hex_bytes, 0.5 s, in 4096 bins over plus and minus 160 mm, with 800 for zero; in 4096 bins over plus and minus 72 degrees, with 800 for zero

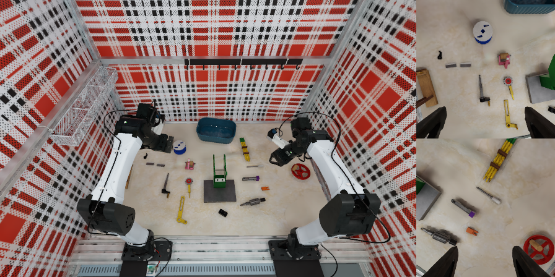R 309 688 462, -27 91 30, 78 2 62, 62. L -203 613 468, 8 91 42, 98 0 -17, 91. Camera 895, 0 77 64, 100 0 0

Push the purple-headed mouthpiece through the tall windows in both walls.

5F57DDB659BC8164747EE800800800800800800000
